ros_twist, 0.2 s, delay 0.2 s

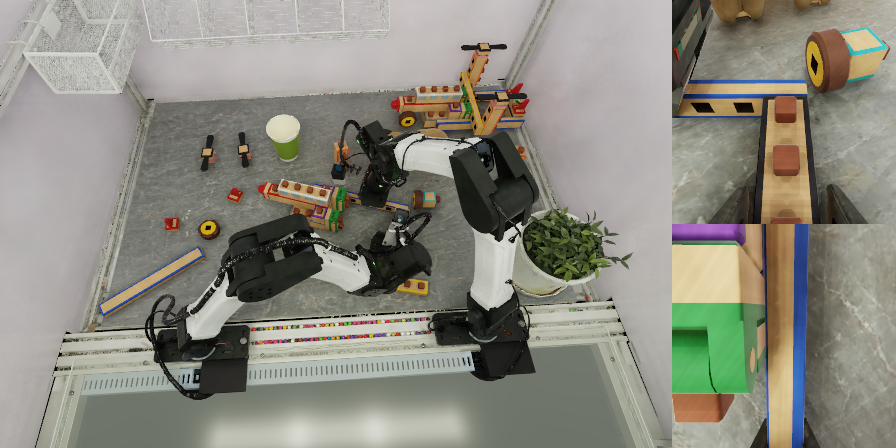R 341 -84 20, 10 26 -96, 94 -33 1, 16. L 235 -148 24, 82 -30 -49, -33 -94 1, 45. Camera -163 7 844, 47 -1 -88, -6 -100 -2

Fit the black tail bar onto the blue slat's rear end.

right_twist: {linear: {x: -0.011, y: -0.006, z: -0.001}, angular: {x: -0.03, y: 0.07, z: -0.03}}
right_gripper: {position: 0.000}
left_twist: {linear: {x: -0.002, y: -0.006, z: 0.007}, angular: {x: -0.02, y: 0.00, z: -0.03}}
left_gripper: {position: 0.046}
